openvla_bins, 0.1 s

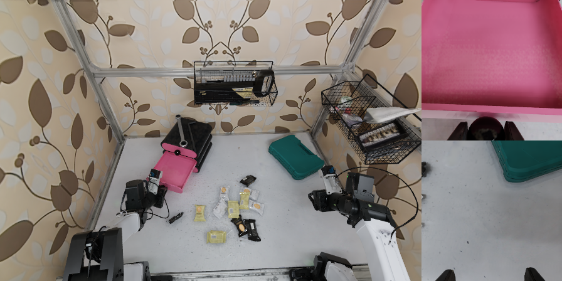R 403 205 758, -8 7 99, 99 -9 8, 55. L -211 209 876, 28 -17 95, 95 22 -24, 29. Camera 870, 0 -69 -72

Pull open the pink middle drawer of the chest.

128 128 128 128 128 128 157 128 128 128 128 128 128 77
